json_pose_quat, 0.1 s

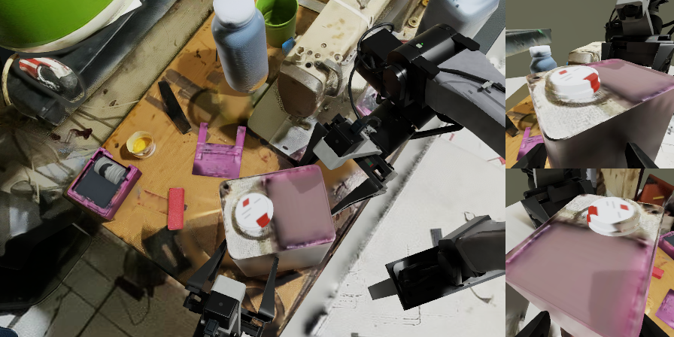R 155 -114 209, -30 87 -39, 95 30 -6, 70. L 99 7 204, 76 -65 -3, -65 -76 -2, 67. Camera 7 -11 853, 30 -4 -95, -32 -94 -6
{"right": {"position": [0.155, -0.114, 0.209], "rotation": [0.458, -0.505, -0.663, -0.307], "gripper": 0.070}, "left": {"position": [0.099, 0.007, 0.204], "rotation": [0.233, 0.670, -0.254, 0.658], "gripper": 0.067}}

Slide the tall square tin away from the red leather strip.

{"right": {"position": [0.149, -0.110, 0.218], "rotation": [0.463, -0.498, -0.655, -0.328], "gripper": 0.063}, "left": {"position": [0.098, 0.000, 0.209], "rotation": [0.261, 0.661, -0.260, 0.654], "gripper": 0.061}}
